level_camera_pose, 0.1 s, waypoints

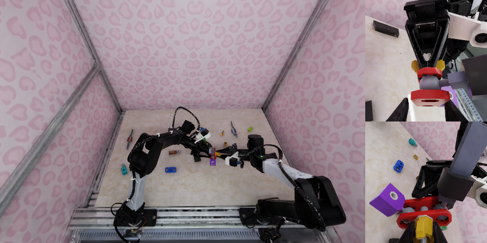R 182 713 394, -94 26 20, -6 -75 66, 21. L 133 730 404, 87 20 -45, -30 -51 -81, 45. Camera 872, -1 75 66, 100 1 0
R545678348406526520494425566021 L533682351587520455470449419045

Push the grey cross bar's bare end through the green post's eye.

R545678348406526521493425566000 L533680351588520456470452418046
